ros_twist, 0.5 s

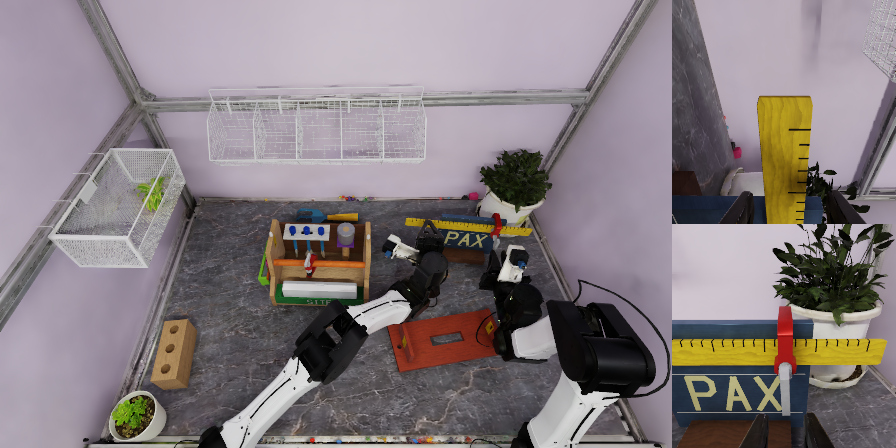R 443 -346 128, 99 -12 -1, -12 -99 -1, 21. L 523 -176 134, 99 -16 0, 0 1 100, 41. Camera -60 60 872, 64 1 -77, 0 -100 -2

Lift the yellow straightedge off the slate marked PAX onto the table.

right_twist: {linear: {x: 0.029, y: -0.004, z: 0.004}, angular: {x: 0.00, y: 0.00, z: 0.00}}
right_gripper: {position: 0.017}
left_twist: {linear: {x: 0.027, y: -0.016, z: -0.002}, angular: {x: -0.01, y: -0.01, z: -0.01}}
left_gripper: {position: 0.038}
